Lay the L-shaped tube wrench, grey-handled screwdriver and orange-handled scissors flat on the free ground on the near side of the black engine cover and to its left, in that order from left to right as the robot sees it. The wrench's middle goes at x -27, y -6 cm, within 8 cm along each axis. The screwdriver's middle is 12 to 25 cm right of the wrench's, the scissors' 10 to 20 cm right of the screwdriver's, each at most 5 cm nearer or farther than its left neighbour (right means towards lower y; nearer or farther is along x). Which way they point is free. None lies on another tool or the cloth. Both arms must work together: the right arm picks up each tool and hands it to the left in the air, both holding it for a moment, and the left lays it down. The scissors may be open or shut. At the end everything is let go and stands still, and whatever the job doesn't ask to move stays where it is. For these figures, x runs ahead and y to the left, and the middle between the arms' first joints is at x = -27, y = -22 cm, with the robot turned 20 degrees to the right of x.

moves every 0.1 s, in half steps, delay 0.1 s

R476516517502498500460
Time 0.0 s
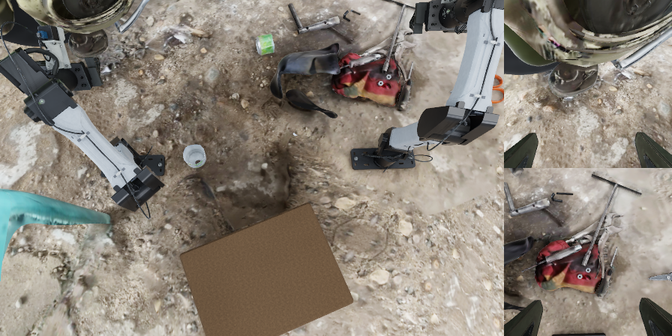C575 R613681393500589547600500501092 L390683368497557582600497506092

R454534533502494500460
R428552550504494500479
R417560559504496498500
R406570566504498498500
R403578572502498498500
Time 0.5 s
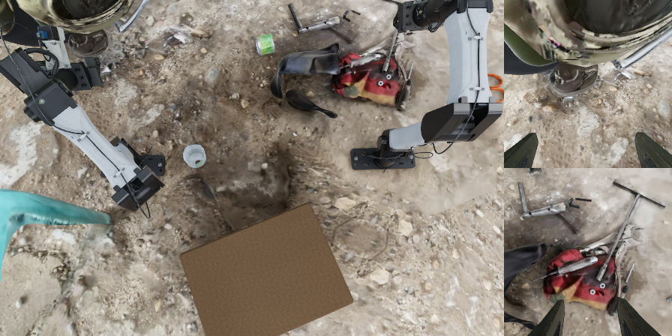C575 R597692404494587550599499513051 L390683368497557582600497506092

R403584576502500500500
R403584578502500498500
R403582578502498498500
R401582577502496498500
R403586578502494498500
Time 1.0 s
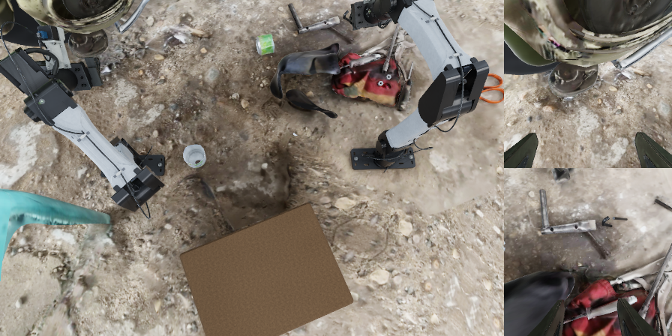C575 R573710421490585551598499521051 L390683368497557582600497506092

R401586577502494498500
R403580576504492500500
R405566580506492501500
R410548581510492503500
R417540577512492503500
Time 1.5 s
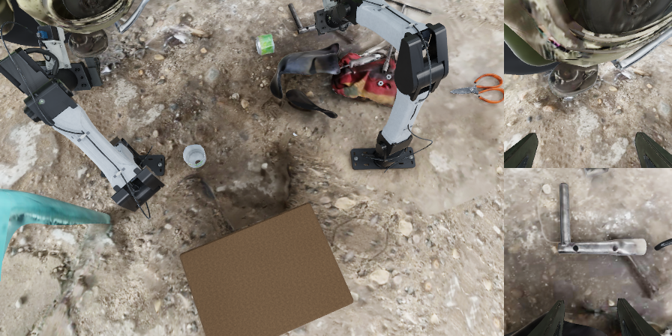C575 R554733435487587547595498530051 L390683368497557582600497506092

R434538569510494503500
R447536564510496503500
R461530558510498503500
R470524553510500503500
R477504540508500503500
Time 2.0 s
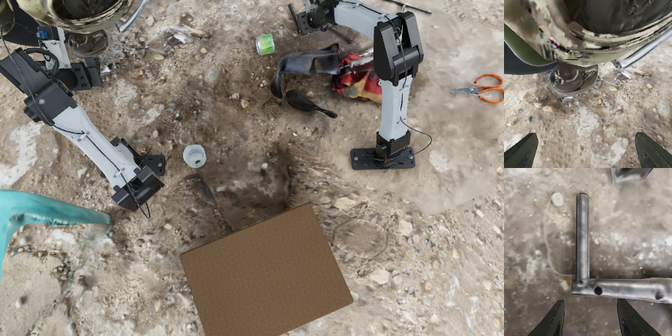C575 R545746444486587548595498532051 L390683368497557582600497506092

R483488530510500503500
R485476526510500503500
R485472525509500505500
R485474523510500503500
R485476523510500503500
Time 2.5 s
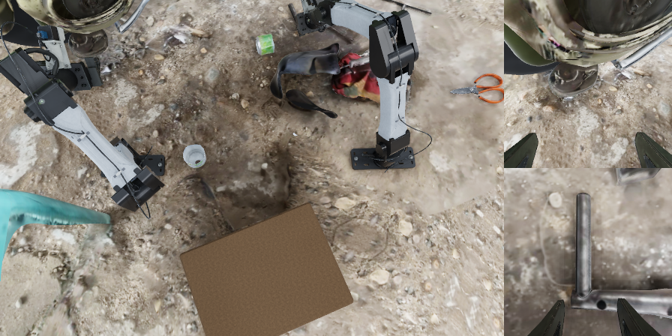C575 R545748445486587548595498532051 L390683368497557582600497506092

R487476523510500503500
R488476521510500503500
R488476521510500503500
R488476521508500503500
R488478521508500503500
R488476521508500503500
R488476521508500503500
R488476521508500503500
R488478521508500503500
R488478521508500503500
R490482515506500503500
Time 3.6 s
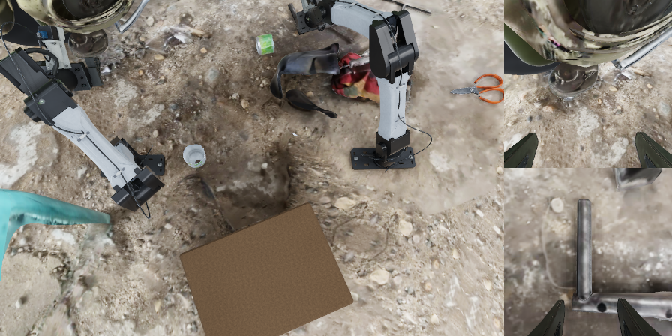C575 R544746446485586549595498532051 L390683368497557582600497506092

R493488511
R493488511
R493488511
R493488511
R493488511
R493490509
R495496508
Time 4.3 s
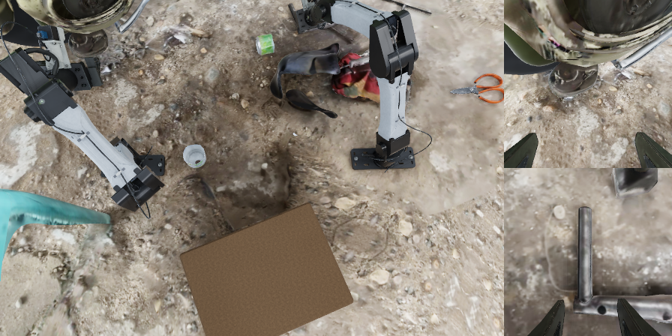C575 R544744447484585550595499532051 L390683368497557582600497506092

R498500504
hold
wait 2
R489518505504498500500
R481538510504498502500
R480560516
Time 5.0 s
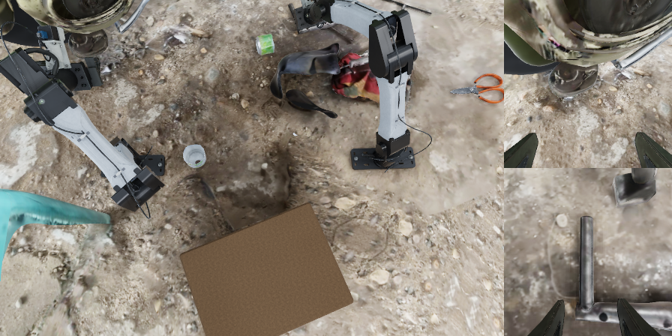C575 R541745450482582554595499533051 L390683368497557582600497506092

R488576517
R491564523
R493540525
R498526514
R504524502
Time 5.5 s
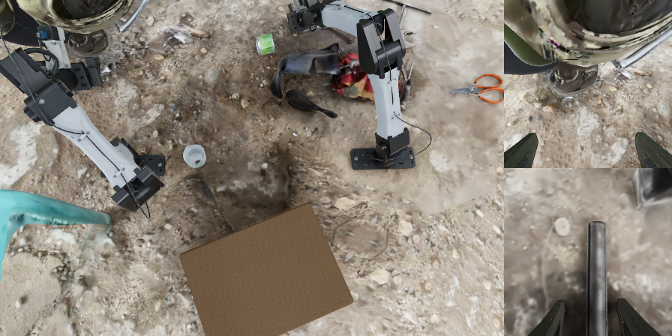C575 R538754454482583553594499533051 L390683368497557582600497506092

R507524495
R509524495
R509524495
R509524495
R507524495
R507524495
R507524493
R507524493496500498460
R505524492496500498460
R509524491494500497470
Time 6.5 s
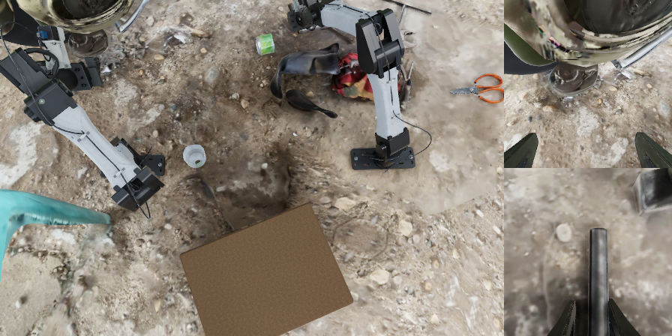C575 R538754455481582554594499533018 L390683368497557582600497506092

R509524489494500497482
R509524489494500497482
R507524489494500497482
R509524489494500497490
R509524489494500497490
R509526489494500497490
R509524489494500497490
R509500489494500497490
R509476489494500497490
R507438491494500497490
R507404493
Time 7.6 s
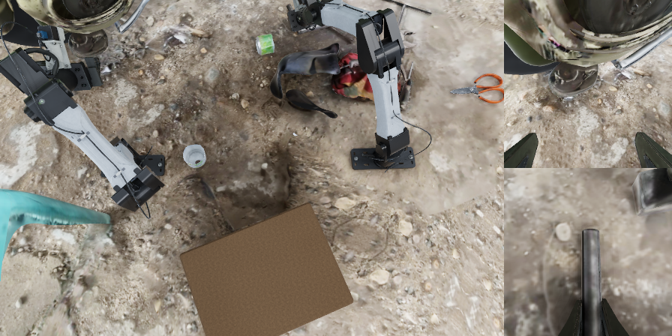C575 R539753454483585551594499533018 L390683368497557582600497506092

R491370473502500500490
R477336457510500503490
R459312433516498504490
R445294419522498504490
R444304407522500502490
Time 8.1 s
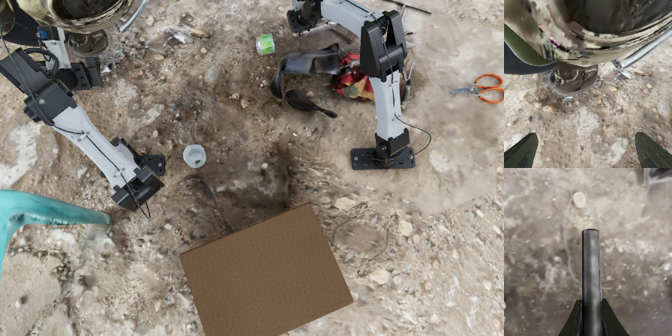C575 R535739439488590541593496537018 L390683368497557582600497506092

R451324400520504500490
R457346397518506500490
R462356393516508500490
R460360393518508500490 L517502510494508495470
R458360391520508502490 L534506518487518490470
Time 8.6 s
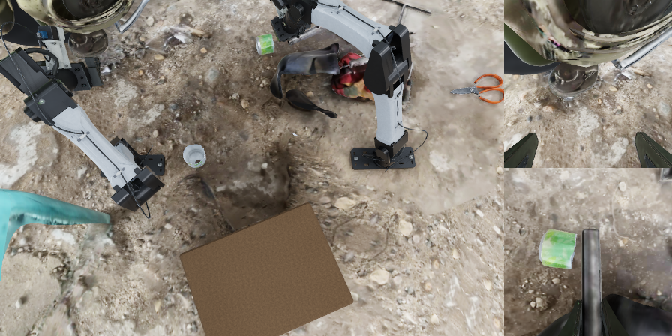C575 R521718411494592540589487543018 L392684369501559581600496502072

R456372388520508504490 L551510528479526486484
R457382384520508504490 L557504533475528485500
R457406382519508506490 L568500536473532487500
R455430382517508508490 L578498537471534489500
R455468380515506506490 L589504536469536490500
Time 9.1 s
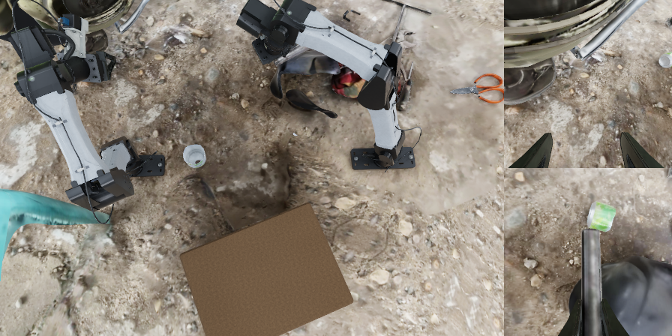C575 R510705385495590543587483546018 L406688375527572564596483479065

R453490382513504506490 L595506535469538492500
R452520386511502505490 L604512526470538497500
R454540392509500505490 L610514522472538499500
R455560400509498505490 L620524509473536503500
R456576405510496501490 L625524502477532506500
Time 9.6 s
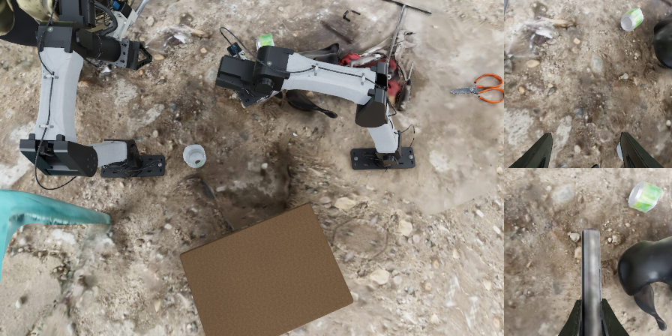C575 R495710357487588545584486552018 L430696379546584530584470455065

R462582411508494501490 L628528490481530510500
R463580419508494501490 L630530488483526512500
R469570432508494503490 L629532480486522515500
R472564443508494503490 L630534474490520515500
R479558453508496503490 L627532466494516517500
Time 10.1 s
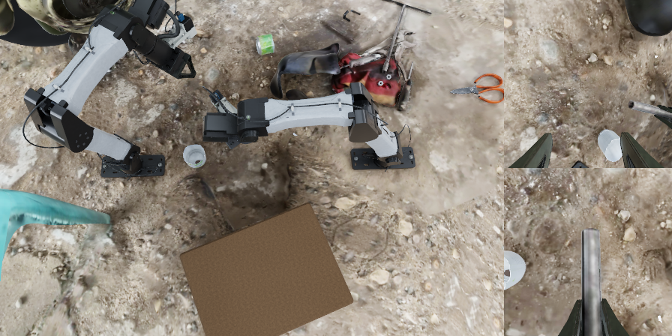C575 R484727337479588543579490560018 L459707372541591502572469438065

R482552460508496501490 L627532460496514520500
R489544471508496501490 L626530452498512522500
R491536477508498501490 L625528446501512524500
R501520492508500499490 L616522434503510527500
R508508505508502499490 L609518428505508529500
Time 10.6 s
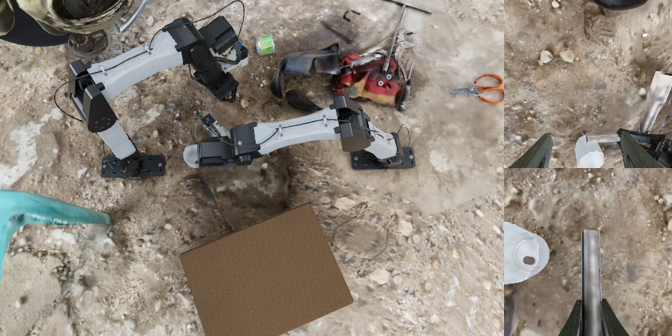C575 R478737328476588541576491564018 L487716354521597489564478426065

R509496513508504501490 L599516429507506527500
R509492513510504501490 L594516430509504525500
R511492513510504501490 L581524441510502521500
R511492513508504501490 L572532450510500517500
R511492513508502499490 L545548475509496511500
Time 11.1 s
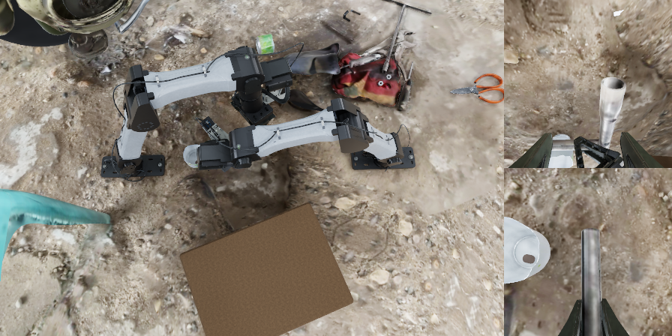C575 R478737328475588542576491564018 L504723338502599490560490421065

R511494513508502499490 L527558495510494503500
R511492513508502501490 L511556505508494501500
R511492513508502501490 L497556506506496505500
R513494513508502499490 L497532508504498502500
R513492513508502499490 L497514508
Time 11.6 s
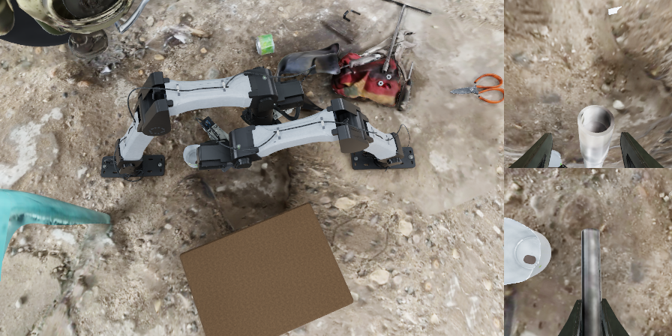C575 R478738328475587542576491564018 L506733337502600492562492422065

R513492513508502499490 L499504506
R513492513508502499490 L501502506
R513492513508502499490 L499500506
R513492513508502499490 L499500506
R511490511508502499490 L499500506
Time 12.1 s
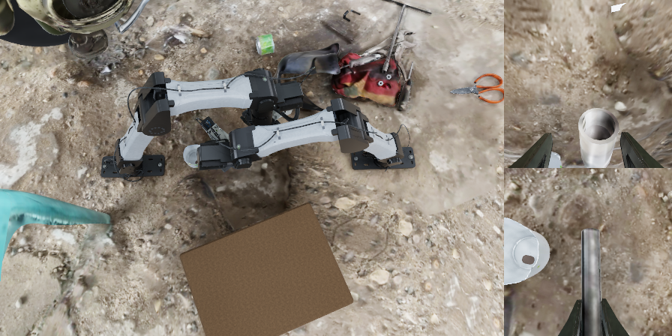C575 R478738328476587543576490564018 L506733337501600492562492422065

R507488507 L501500506
R506486505 L501500506
R504488502 L501500506
R504488500 L501500506
R504488500 L501500506
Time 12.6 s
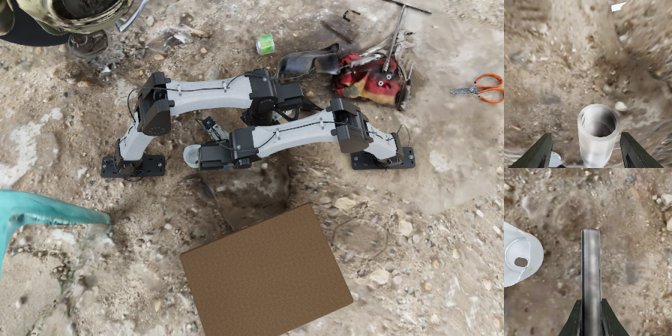C575 R479738329477586545577488563018 L506733337502600492562493422065

R504488500 L501500506
R504488500 L501500506
R504488500 L500500504
R504488500
R504488500
R504488500
R502488500
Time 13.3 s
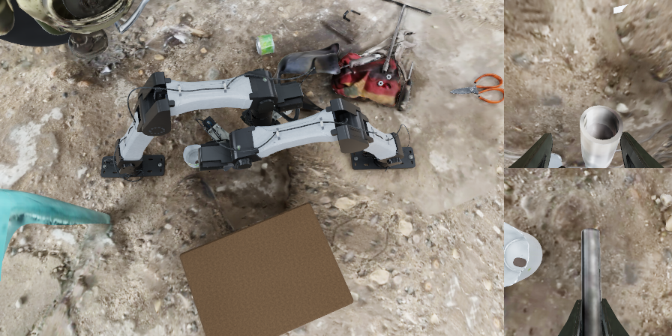C575 R479738329477586545577487563018 L506734337501600493562494421065

R500486498
R500486498
R500486498
R500486498
R500486498
R500486500
R498486498 L505496494
R498486498 L511496489
R498486500 L511496491500500500460
R498486498 L511496493500500500460
R498486498 L512496497500500498460
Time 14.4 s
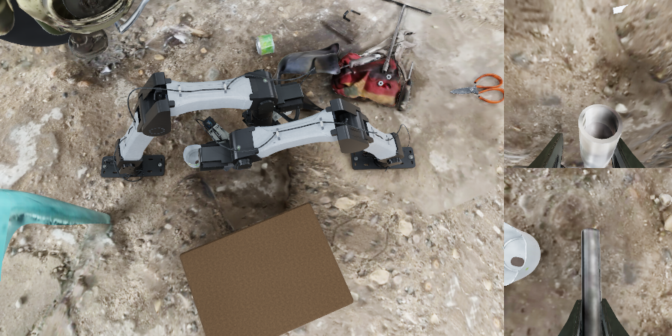C575 R479738330477586546576486563018 L507733335502600493561493421029

R500488496 L506500505502498500472
R500488498 L506500505502498500472
R500488498 L506500505502498502472
R500488498 L504500504
R500488498 L506500505
R500488498 L506500505
R500488496 L506500505
R500488496 L506500505
R500488498 L506500505
R500488498 L506500505
R500490498 L506502505
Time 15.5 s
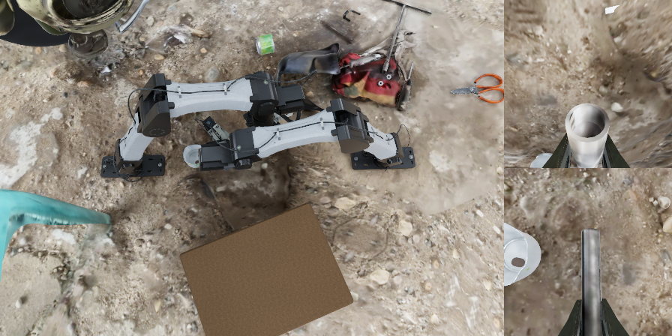C575 R479738330477586546576486563018 L507733335502600493562493422029

R500492498496502504526 L506504505
R500492498496502504526 L506504505
R500494498496502504520 L506504503
R500504498 L504500498
R500512498 L504494498
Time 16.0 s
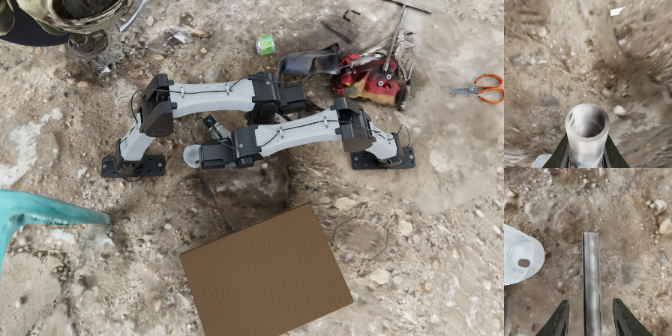C575 R479735330475585546577489563042 L507734336501600495562495422029

R500514498 L504494498
R506488485 L504492496
R513464471 L504494496
R522438444496504504500 L502508496
R519412422492506515500 L502522496
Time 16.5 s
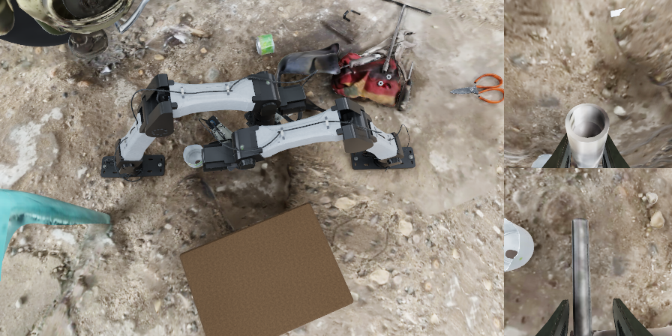C575 R485733327482587547576482563042 L507734336501600495563495422029

R529402401489514523500 L480514496494500503490
R540406392487520527500 L454502497489498511490
R558418396483528528500 L438480497485498512490
R573428402481532528500 L428458498481496512490
R596442434477538526500 L419446483479496508490
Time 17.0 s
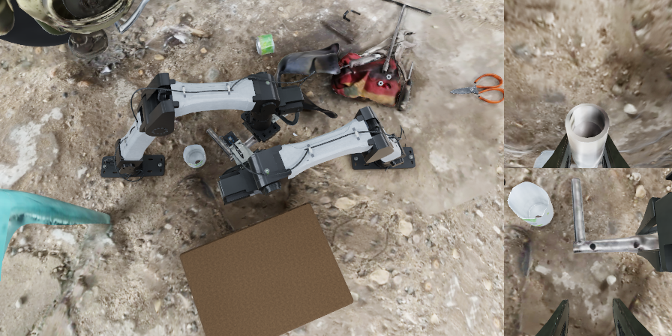C575 R498715306476587544581493558042 L501736338491599492565499424029

R617458463475544521500 L416440462479498504490
R633482497476546515500 L413454434482502500490
R635498515475546511500 L413472416484504500490
R635510535475544509500 L422494403488504499490
R632516541473542507500 L434506390490504497490
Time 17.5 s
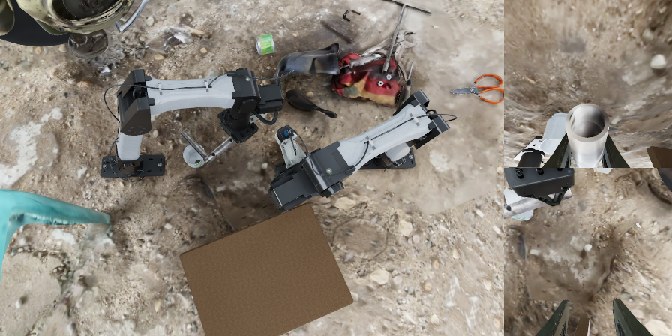C575 R526706306475588540593510536042 L483731329485598486565499424029

R623522552473542505500 L448520390492504497490
R612526559473542503500 L456528392494504497490
R603532570474542499507 L471538400498502496490
R598534579474542497507 L482540409500502496490
R593536587474540495500 L491540422503502494490
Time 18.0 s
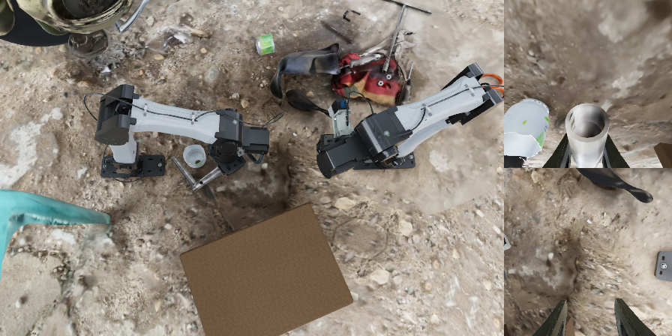C575 R552708323477592532597522506048 L478739308487599489559499419029

R589538588473538493500 L493540433504502496490
R581540590473532491500 L492544443506502499490
R573542589471526491500 L491548451506502501490
R563542588471518493500 L488554464506500505490
R556540589468512496500 L485554474506500505490
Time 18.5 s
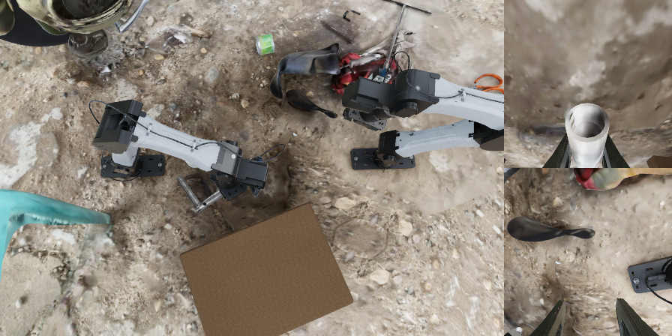C575 R572713347486595526590523463048 L481746296493600494556499417029

R551540588466506498500 L483550486
R544538591465504504500 L481548494
R539538597465504508500 L480540500499500506490
R537530605468508515500 L480536500499502506490
R535518615474514519500 L480532500499502506490
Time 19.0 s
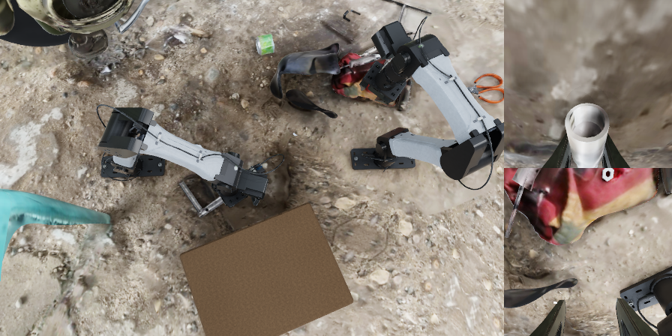C575 R587721367493600507578510438048 L481752295493600496557500418029

R534508627479518522500 L478530500499502508490
R536506631479524522500 L478528500499502508490
R537508633479528522500 L478528500499502508490
R536512627479530522500 L478528500499502508490
R537514623479532522500 L478528498499502508490
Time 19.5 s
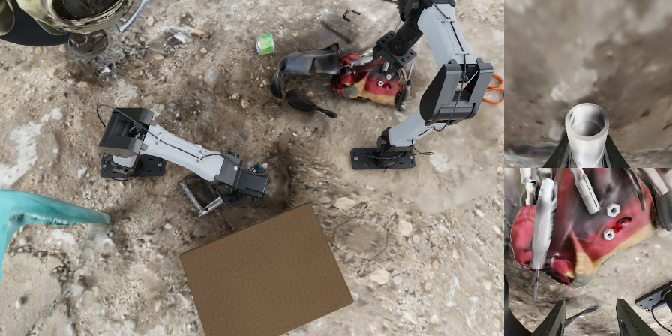C575 R598723391485599494562504421049 L481752295493600496557500418029

R533516614481534522500 L478528500499502508490
R530520610483536522500 L478526500499502508490
R520530593488532521500 L478524498499502508490
R511540580490528519500 L478522498499502508490
R495550548492518517500 L478522498499502508490
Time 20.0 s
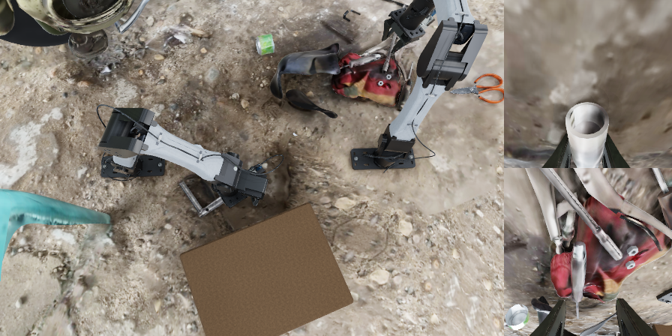C575 R606726409476596487545499411049 L481753295494600496557500418029

R485556526494512513500 L478520498499502508490
R482544516497508512500 L478520500499502508490
R484538502491504511500 L478520498499502508490
R487528505493504511500 L478518498499502508490
R489526505493502511500 L478518498499502508490
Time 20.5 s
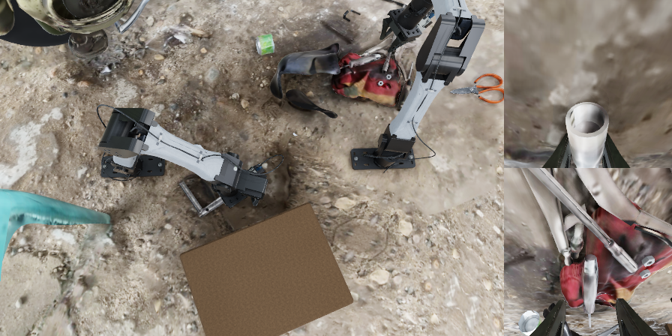C575 R606730412475596488541500409049 L481753295494600496557500418029

R489526505493502511500 L478518498499502508490
R489526505493502511500 L478518498499502508490
R487526505493502511500 L478518498499502508490
R487526505493502511500 L478518498499502508490
R489524505495502509500 L480516498499502508490
R491520505495502508500 L480516500499502508490
R492520503495500506500 L480514500499502508490
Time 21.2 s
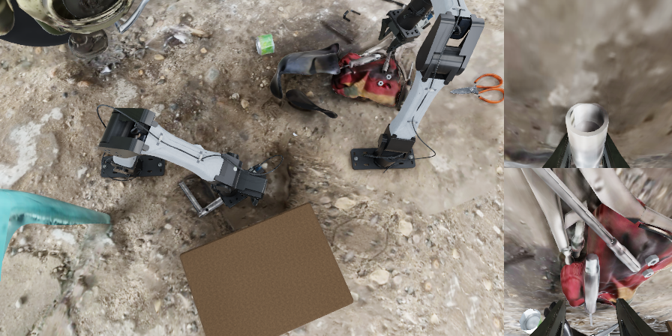C575 R605731412472595488540500409049 L481754295494600495557500418029

R494520503495500506500 L480514498499502508490
R494520503495502506500 L480514498499502508490
R496520504495502506500 L480514500499502508490
R494520503495502506500 L480514498499502508490
R494520503495502506500 L480514498499502508490
R494520503495500506500 L482514498499502508490
R496520504495500506500 L480514500499502508490
R496520504495502506500 L480514498499502508490
R494520503495500506500 L480514498499502508490
R494520503495500506500 L480514498499502508490
R494520503495500506500 L480514498499502508490
R496520504495502506500 L482514498499502508490
R496520504495502506500 L480514500499502508490
R496518504495500506500 L480514500499502508490
R494516501495500506500 L480514498499502508490
R496514504 L480514498499502508490
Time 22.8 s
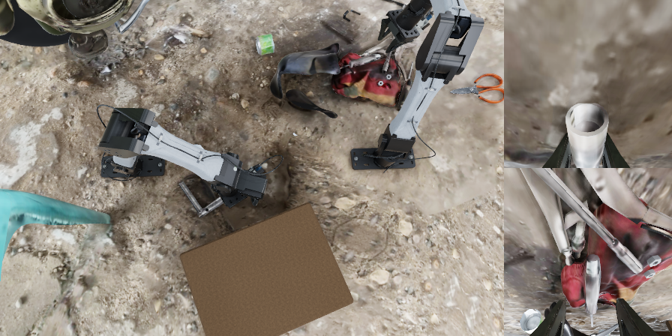C575 R605731412472595487540499408049 L481754295494600495557500418029

R496514504 L480514498499502508490
R496512504 L482514500499502508490
R496512502 L480514498499502508490
R496510504 L480514498499502508490
R496510502 L482514498499502508490
R490524497498502504500 L480504500499502508520
R485538492499504506500 L480494500499502508520
R479554488497504506500 L484496498499502506518
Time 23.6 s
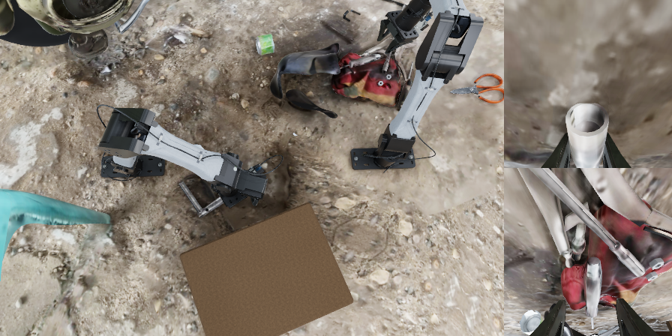C575 R604735412471595487540499408049 L480754295493600496557501418045

R475556487497504506500 L492494495
R475544491 L496468496
R475536491 L498442498
R482518496 L513406495
R486506498 L529378495493500489500
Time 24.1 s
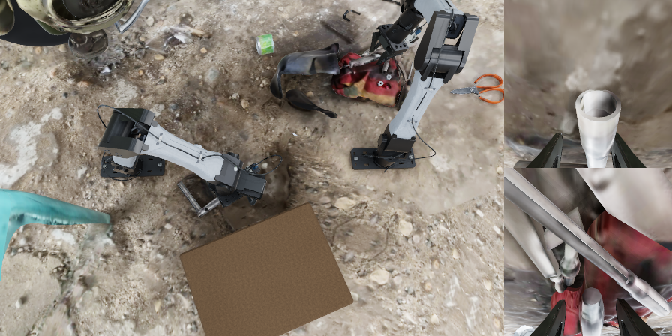C575 R602745409470594485538498408049 L476750296484599498556507418046

R490500501 L527362511491500477500
R492498501 L519354526490502465500
R492498501 L507360543490502461500
R492498503 L502372551493502459500
R492498503 L498390552494502461500
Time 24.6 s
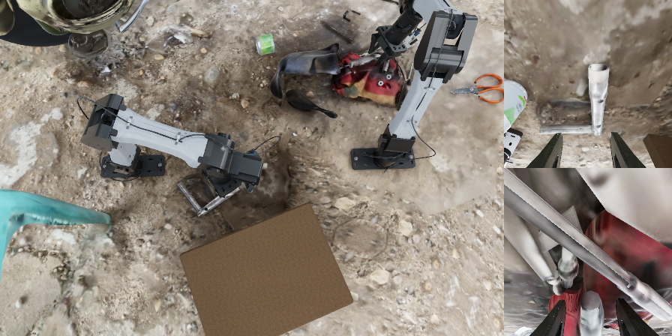C575 R601746409470594485538498408049 L477728301498600494558497419046

R492498503 L494404550496504465500
R492498503 L494432534499506476500
R492498503 L496458520500506484500
R492498501 L499474508499506490500
R494498501 L497476508499504492500
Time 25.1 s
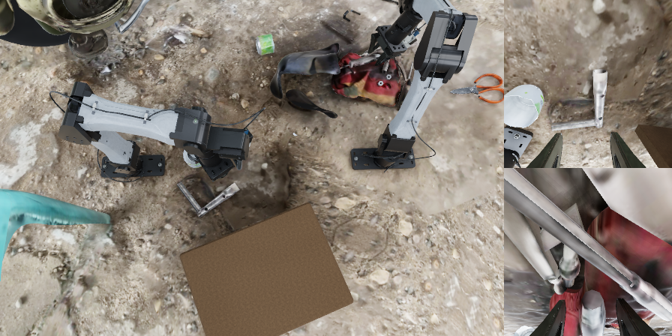C575 R601746410469594486538499407049 L477718306509599493557489419046

L497476508499504494500
L497476508499502492500
L499476506499502492500
L499476506499502492500
L497476506499502492500
L497476506499502492500
L497476506499502492500
L497476506499502492500
L497476506499502492500
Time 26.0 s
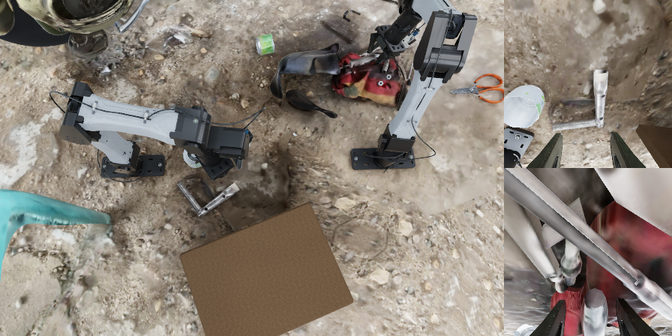C575 R600746410469594486538499407049 L477718307510599493557488418046

L500478504499502492500
L500484502
L502492500
L502494500
L502496500
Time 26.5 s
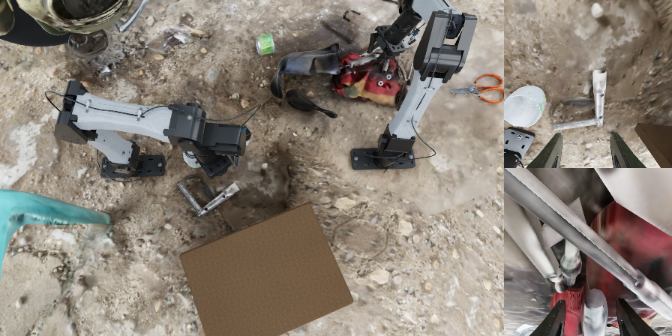C575 R600745410469594486538499407049 L476716307512599492556487418046

L502494500
L502494500
L502496500
L502494500
L502496500
L502496500
L502496500
R500498500500500500460 L502496500
R500498500500500498460 L502496500
R500500500500500498472 L502496500
R502500500500500500477 L502494500
R502500500500500500477 L502496500
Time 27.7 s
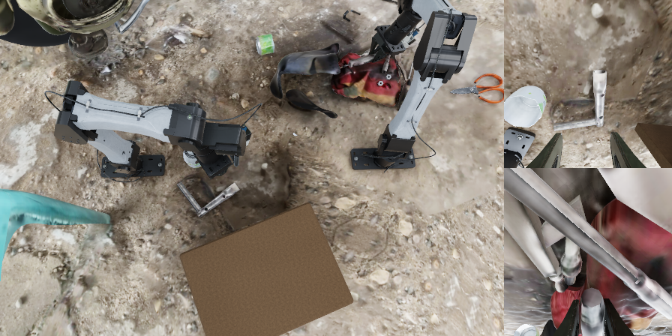C575 R600745410469594486538499407023 L476716307512599493556487418046

R502500500500500500477 L502496498
R502498500 L502496498
R502498500 L502496498
R502500500 L502496498
R504498500 L502496498
R510476503 L502496498
R517452506 L502496498
R525420507506496499490 L504494500502514502516
R532398516515490496490 L508494501504526504516
R529404477523476494490 L512498501506536505509
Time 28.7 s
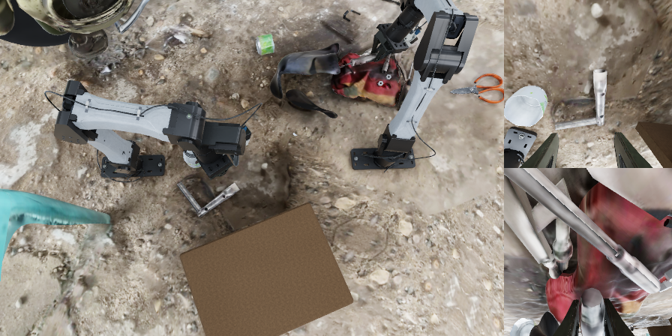C575 R601737407468593482539495408023 L476714307512599493552487416060

R520418444529460493490 L514508502509540509500
R504436406527450491490 L514512504509542511500
R496454389523444491490 L516512504511544509500
R476466387519442492490 L515512506511546507500
R460468391519440494490 L515512508513546508500
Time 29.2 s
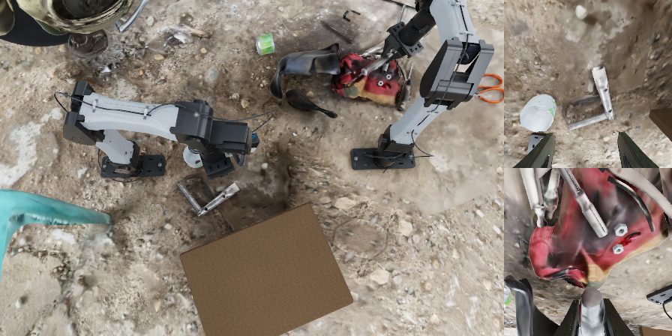C575 R600722390474596494561511422023 L478713307507600494530492405060

R439470395517442496490 L515512508513548508500
R429470399517446496490 L517512508515550508500
R418472404515450496490 L517512508515552508500
R412474408512456497490 L517512508515554508500
R407478411510462497490 L517512508515556508500
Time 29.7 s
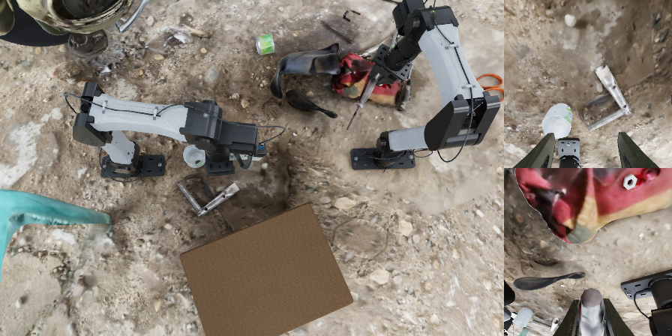C575 R582714367477597498587520456023 L481712309504600499501499400060

R405478413506470497490 L519512506517558506500
R403480417505474494490 L521514506517560506500
R400480422503478492490 L519514506517562506500
R393476432505480492490 L521514506517566506500
R382468442509482495490 L521514506519568506500
